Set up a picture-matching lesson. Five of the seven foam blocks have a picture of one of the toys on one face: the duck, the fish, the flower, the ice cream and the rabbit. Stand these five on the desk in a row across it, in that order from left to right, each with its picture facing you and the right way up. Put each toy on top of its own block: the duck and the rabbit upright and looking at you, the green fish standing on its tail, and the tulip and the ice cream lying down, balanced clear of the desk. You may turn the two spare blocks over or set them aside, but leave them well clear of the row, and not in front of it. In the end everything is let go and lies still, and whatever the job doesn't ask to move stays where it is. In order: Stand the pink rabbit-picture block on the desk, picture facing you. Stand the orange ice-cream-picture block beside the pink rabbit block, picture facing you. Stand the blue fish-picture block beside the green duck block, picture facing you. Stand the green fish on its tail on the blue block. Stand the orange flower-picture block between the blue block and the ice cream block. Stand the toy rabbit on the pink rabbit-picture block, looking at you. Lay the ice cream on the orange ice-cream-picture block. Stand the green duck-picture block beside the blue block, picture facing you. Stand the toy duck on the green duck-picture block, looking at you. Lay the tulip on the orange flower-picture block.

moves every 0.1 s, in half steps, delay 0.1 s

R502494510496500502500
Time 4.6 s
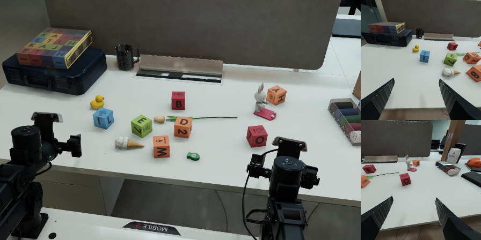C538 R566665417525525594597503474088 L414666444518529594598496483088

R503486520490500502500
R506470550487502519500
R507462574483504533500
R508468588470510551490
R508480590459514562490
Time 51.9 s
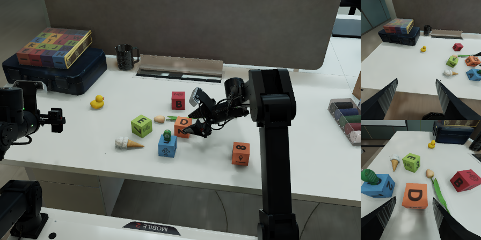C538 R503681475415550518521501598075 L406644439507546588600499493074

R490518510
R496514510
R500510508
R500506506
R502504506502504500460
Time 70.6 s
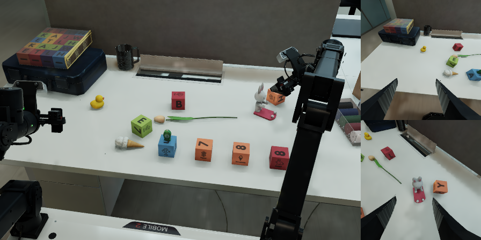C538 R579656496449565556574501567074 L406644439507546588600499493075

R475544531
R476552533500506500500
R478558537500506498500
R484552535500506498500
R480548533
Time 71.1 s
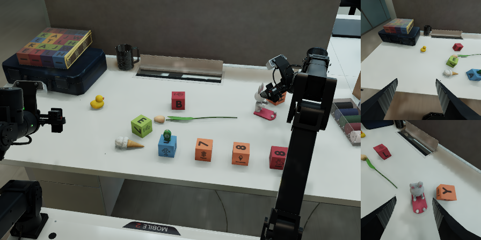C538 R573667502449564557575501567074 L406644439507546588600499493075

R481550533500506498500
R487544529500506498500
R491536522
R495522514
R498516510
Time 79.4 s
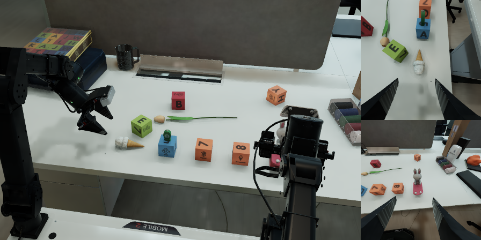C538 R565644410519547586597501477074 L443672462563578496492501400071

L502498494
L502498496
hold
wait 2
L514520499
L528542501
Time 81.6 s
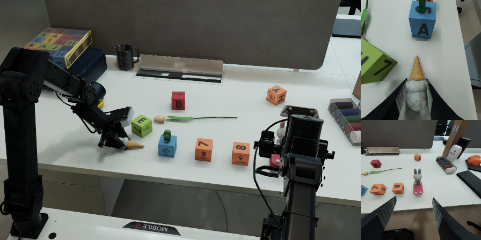C538 R565644411519547586597501478074 L456690461564577494491499400036

L498502500500500502484
L498502500500500500484
L498486500
L500470500
L500454500
L502444500
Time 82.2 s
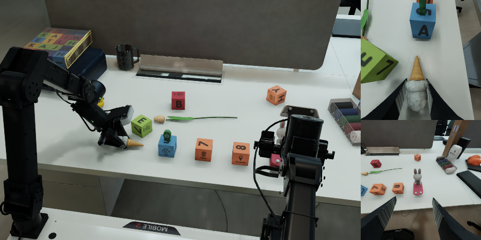C538 R565644411519547586597501478074 L456688461563577493491499400036

L502464498
L500484496
L500494496
L502494498
L502494498
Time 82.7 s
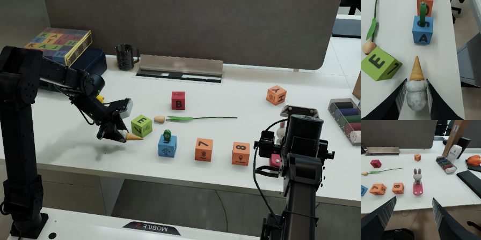C538 R565644411519547586597501478074 L456683461563577494491499400036

L502494498
L502496498
hold
hold
hold
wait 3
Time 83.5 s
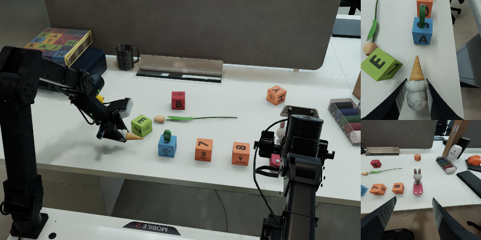C538 R565644411519547586597501478074 L456682461563577494491499400036

L502476500
L504454500
L532416495500504502490
L557392487498508504490
L587396478498512506490
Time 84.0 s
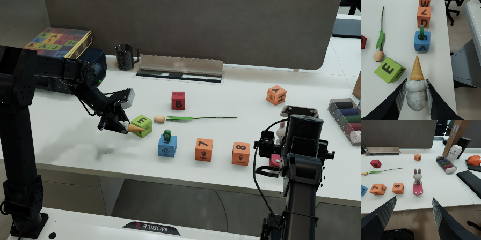C538 R565644411519547586597501478074 L460671461564577493489500401036

L601414475498512508490
L615438475496510510490
L621452476496508510490
L625466478498504508490
L629472478498502506490
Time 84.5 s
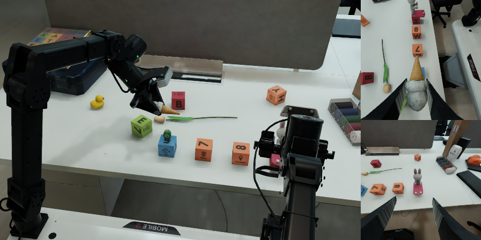C538 R565644411519547586597501478074 L489651455560578486476500403036

L633484482
L635494482500494504490
L633510482500490502490
L635518484500490500490
L630542488502488496490
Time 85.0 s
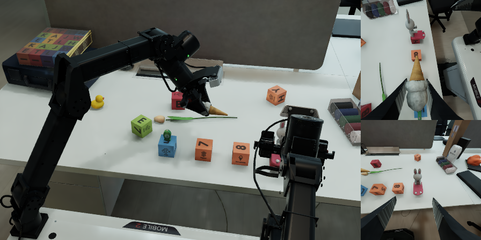C538 R565644411519547586597501478074 L523648449560578485475500403036

L620562488504486494490
L596582498502486496490
L576592504500488500490
L545582512500490500490
L523568515504492500490
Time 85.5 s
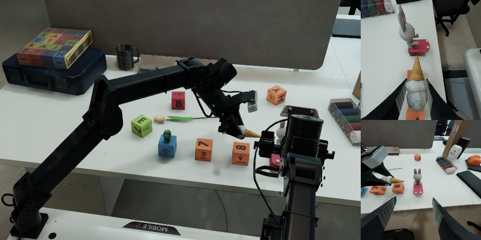C538 R565644411519547586597501478074 L545667444561578486481497402036

L515540513506494496490
L513522511506496496490
L508512510506496496490
L508508510506498496490
L506506510506498496490
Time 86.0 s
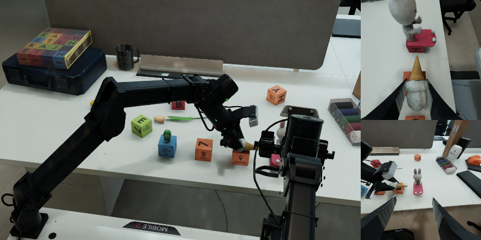C538 R565644411519547586597501478074 L546678444561578487483497402036

L506500510506498496490
L506498510506498498490
L504494508
L504494508
L504496508
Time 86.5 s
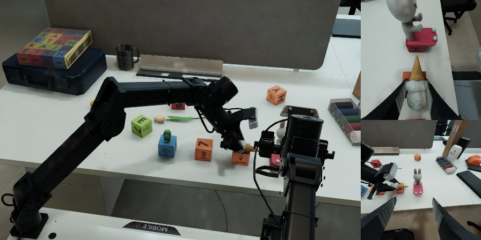C538 R565644411519547586597501478074 L547679445561578487483497402036

L504494508
L504494508
L504494508
L502496506
L502498504
hold
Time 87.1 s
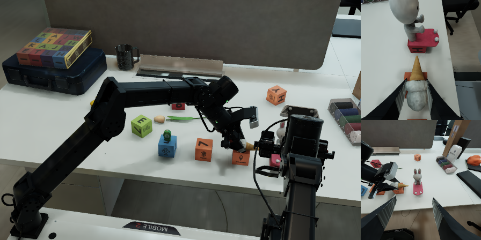C538 R565644411519547586597501478074 L547679446562578489484500401036

hold
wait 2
L500500500498500500519
L498502500498500500519
L498504498498500500514
L498504498
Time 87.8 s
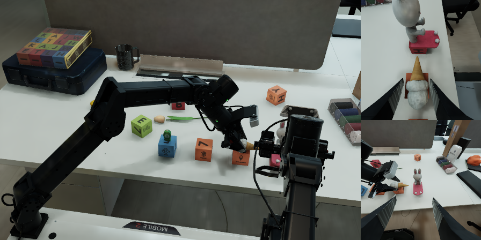C538 R565644411519547586597501478074 L547678446562578490484500401052

L492482500500498500513
L482464501500498500513
L449432514496490506520
L419406526494482510514
L388420545491466520507
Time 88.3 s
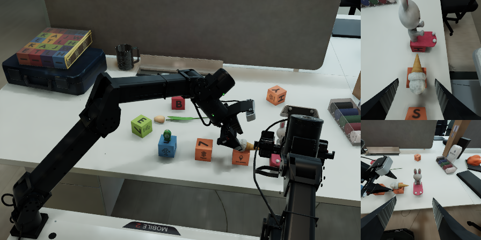C538 R565644411519547586597501478074 L542670447561579491487498401074

L372446556487456529500
L365476558484450537500
L361488559484448541500
L361490560484446539500
L361490560484446539500
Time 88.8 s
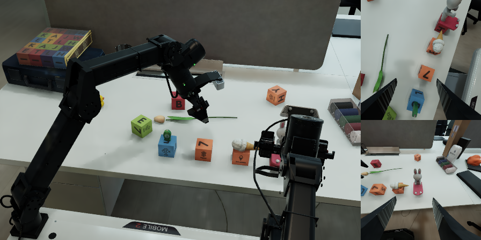C538 R565644411519547586597501478074 L513659461543590502523491403078

L361496560488444537500
L361504560490442535500
L363516560489442533500
L365518560491442530500
L390544543487456531500
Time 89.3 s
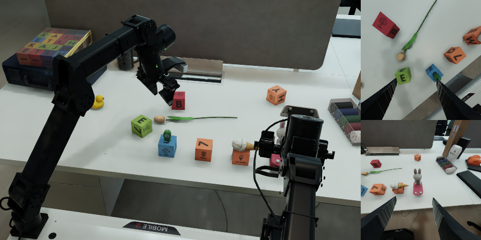C538 R565644411519547586597501478074 L481657477518598508565494424078

L417562526481468531500
L458558506483484521500
L478546493489492513500
L492520494496498506500
L496504500
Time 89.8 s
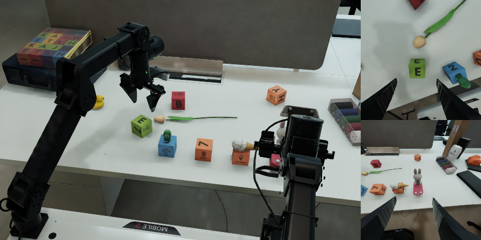C538 R565644411519547586597501478074 L468668482502600500578498437078

L496496500
L494500498
L496500498
L496498498
L498498498
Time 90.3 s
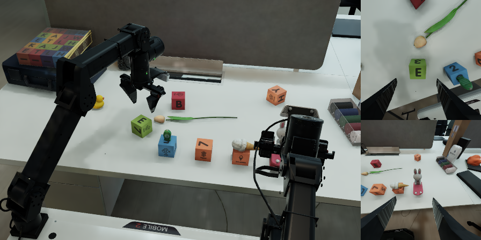C538 R565644411519547586597501478074 L467668482501600500578499437078

L498498496
hold
hold
hold
hold
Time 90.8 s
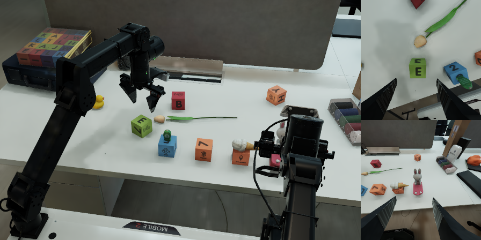C538 R565644411519547586597501478074 L467668482501600500578500438078

L498520498496500502500
L498538498494500504500
L500554500492500506500
L500564502492500506500
L498566500490500506500
L498560500492500504500
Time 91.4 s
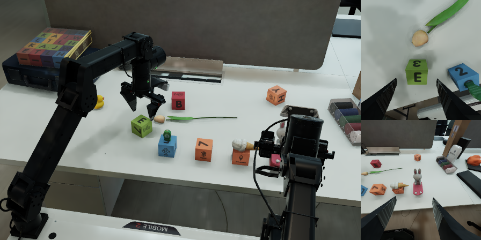C538 R565644411519547586597501478074 L466677481497600495578499437078

L500548500
L500538502
L500526504
L500518502
L500510502
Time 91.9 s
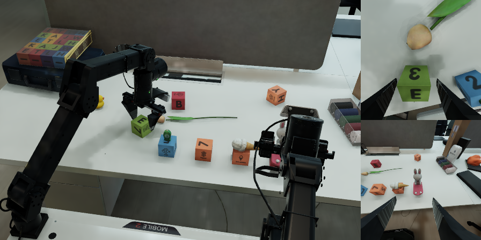C538 R565644411519547586597501478074 L466686480495600492578499437078

L502504504
L500500504500500500460
L500500502500500500460
L500504500498500500464
L498506500498500500483
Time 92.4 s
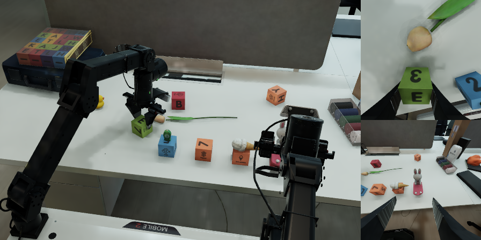C538 R565644411519547586597501478074 L467686480495600493578499437044

L498506500498500500487
L500504500498500500487
L500504498498500500487
L500486498
L500470498
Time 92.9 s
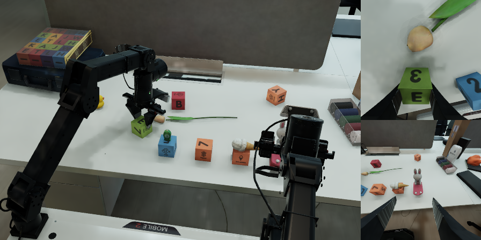C538 R565644411519547586597501478074 L466686481495600492578499438043

L500454498
L498450498
L498470496
L498490494
L498502496
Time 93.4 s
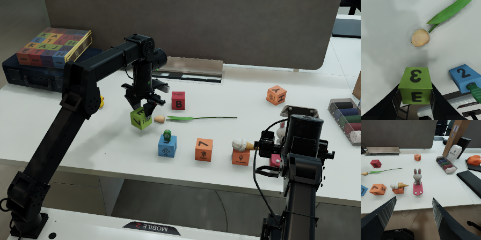C538 R565644411519547586597501478074 L466678481495600492578499438043

hold
hold
hold
hold
L500488500504502498490
L500478500508502496490
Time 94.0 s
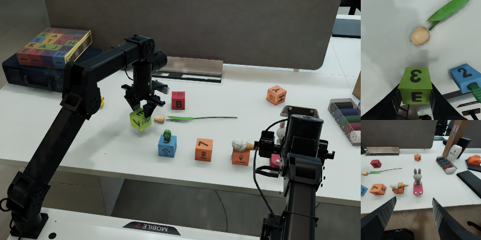C538 R565644411519547586597501478074 L466678480494599491578499438043

L466468502506522498490
L434468501502542500490
L400488501500560500490
L386508503504570500490
L414534506508560500490
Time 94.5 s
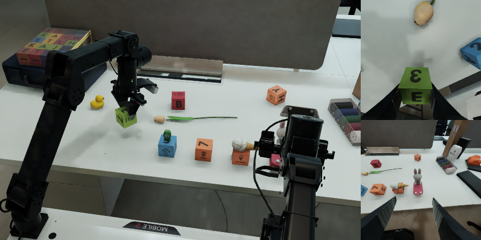C538 R565644411519547586597501478074 L452675478494599492560497420043

L442552511508546500490
L476552511506528498490
L494542510504514498490
L502524510504504498490
L502514506
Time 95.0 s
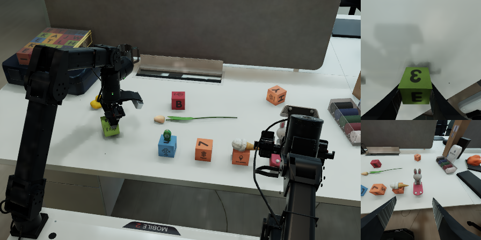C538 R565644411519547586597501478074 L441685479493600496538499407043

L502508502
L502506500
L500506500
L500504500
hold
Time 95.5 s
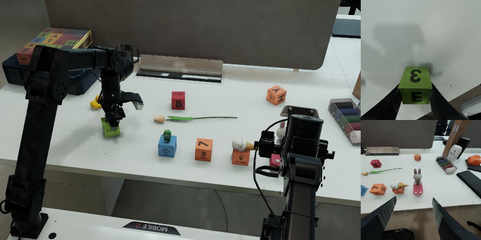C538 R565644411519547586597501478074 L442686479493600496538499407043

hold
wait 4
L500502500500500500523
L500500500500500500523
L500502500496502508516
L498502498493502516500
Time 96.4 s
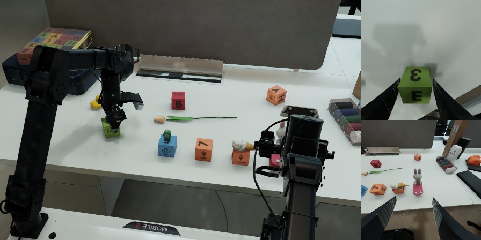C538 R565644411519547586597501478074 L442686479493600496537499407063

L496502494489502531500
L492498492486500541500
L490498492488498535500
L487498489489498525500
L490494492495498514500
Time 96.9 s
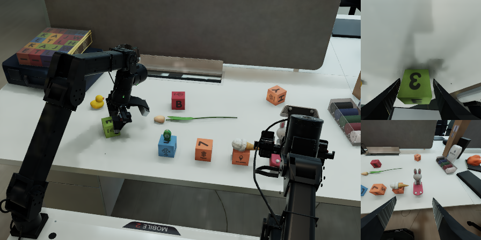C538 R565644411519547586597501478074 L442687479472595489535499406064

L492494496498498508500
L496494498500498504464
L496496498500498502464
L496498498500500502477
L496498498500500502487
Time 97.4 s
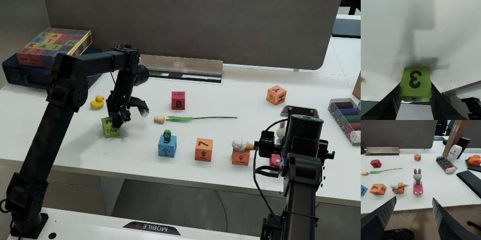C538 R565644411519547586597501478074 L441687479469594487536499407043

L496498498500500502487
L498498498500500502487
L498482498
L500466498
L500452500
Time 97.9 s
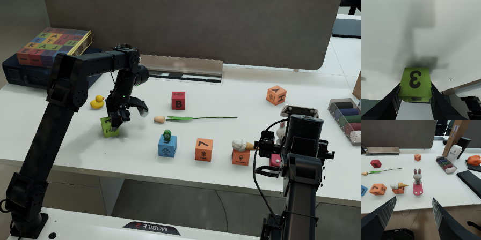C538 R565644411519547586597501478074 L441686479468594487536499407043

L500448498
L500464498
L500484498
L500494498
hold
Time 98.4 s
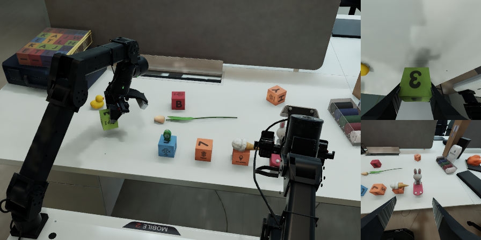C538 R565644411519547586597501478074 L441678479468594487536499407043

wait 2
L504484498502500492490
L506472496503500486490
L521472483490502458490
L533480472477506435490
L540492464476510417490
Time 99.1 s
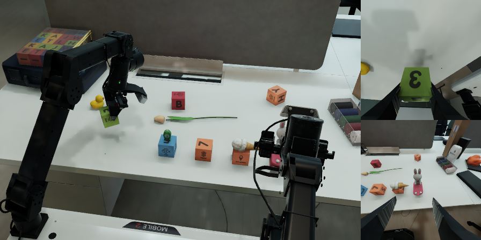C538 R565644411519547586597501478074 L443674476482597484535491407043

L546498464486514411490
L553498470500516406490
L555498473510516403490
L553498478520516405490
L553496480528516407490
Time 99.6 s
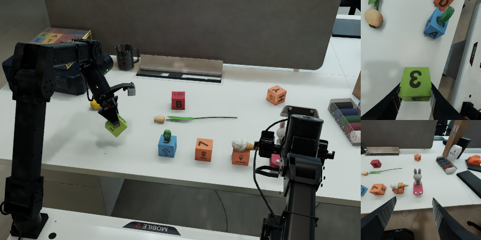C538 R565644411519547586597501478074 L451674466545586475513466407043

L551498480536516408490
L549498482540516408490
L541512486540516418490
L534524488539514426490
L522530497528508453490
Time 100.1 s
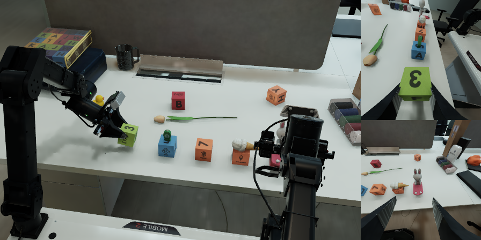C538 R565644411519547586597501478074 L460678459587547483487488402043

L512530501517504473490
L506514508509502486490
L504510504504502490490
L504500502502500492490
L504496502502500492490
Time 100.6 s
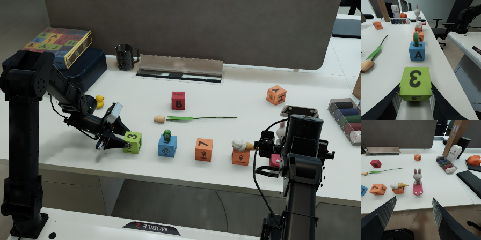C538 R565644411519547586597501478074 L461684458592537484483499401043

L502496502500500492490
L502494502500500494490
L502494500500500494490
L502496500500500494490
L502496502500500494490
hold
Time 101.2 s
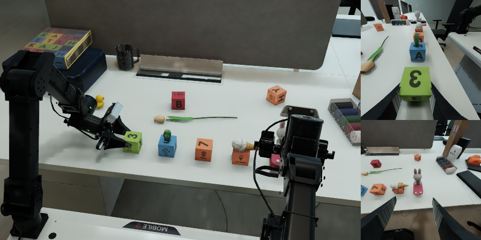C538 R565644411519547586597501478074 L462684459592535485484500401043

hold
hold
hold
hold
L500498500500500500522
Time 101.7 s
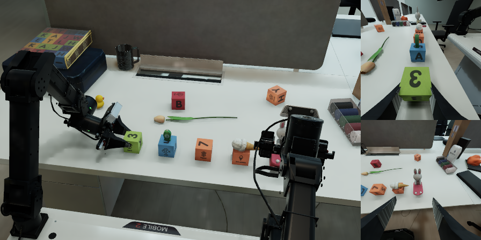C538 R565644411519547586597501478074 L462684459593534485484500401043

L500498500500500500522
L492484502500498500527
L484470503500496500514
L472428509498490504507
L467394514496486508500
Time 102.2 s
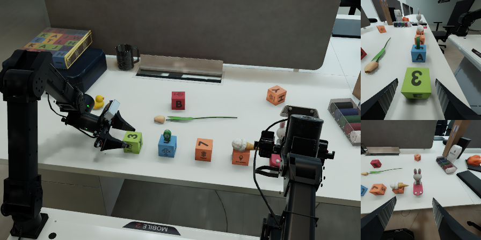C538 R565644411519547586597501478074 L460680459593534487486499401074

L463378524493484516490
L459382528485482525490
L456392534480476533494
L452396540476472537500
L444408555472468541500
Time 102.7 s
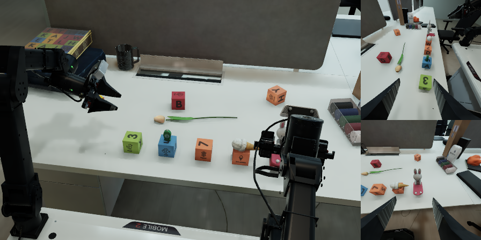C538 R565644411519547586597501478074 L451650469589546498501495400065

L439420561468462546500
L433448567466456550500
L431460573468450552500
L428488579478444551500
L426508584488440549500
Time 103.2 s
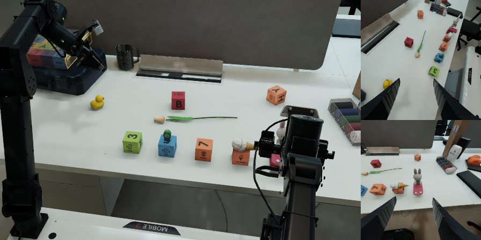C538 R565644411519547586597501478074 L437632488566574513535485408065

L426540588492438544500
L430564587492436540500
L442592579488444535500
L451606570485454531500
L466610554491468522500
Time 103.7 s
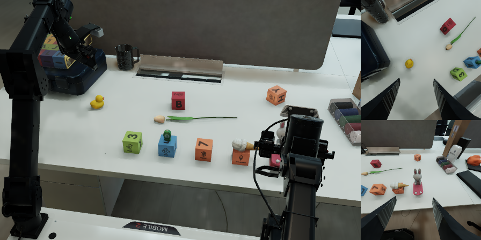C538 R565644411519547586597501478074 L422646506532591526574493433065

L476608539499478516500
L487572531506488510500
L493534526512494507500
L497504518510496506500
L497492512508496506500
